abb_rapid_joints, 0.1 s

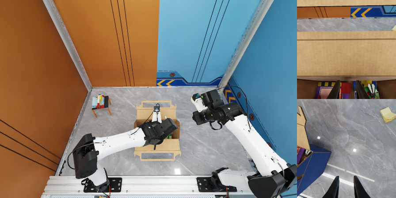R joints 20 72 79 -66 0 0, 280 -204 236, 47 16 -87, 34 -94 1, 26. L joints -64 92 74 -38 -46 -48, 281 16 192, 81 -2 -58, -3 -100 -1, 26. Camera -135 49 875, 65 1 -76, 0 -100 -1
T_ROB_R: MoveAbsJ [19.8,72.2,78.8,-66.4,0.0,-0.1], vmax, fine, tool0;
T_ROB_R: g_MoveTo 25.7;
T_ROB_L: MoveAbsJ [-63.8,92.3,73.7,-38.5,-46.1,-47.6], vmax, fine, tool0;
T_ROB_L: g_MoveTo 26.2;

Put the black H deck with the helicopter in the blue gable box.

T_ROB_R: g_MoveTo 26.0;
T_ROB_L: MoveAbsJ [-64.2,91.0,84.2,-52.1,-45.7,-49.3], vmax, fine, tool0;
T_ROB_L: g_MoveTo 26.9;
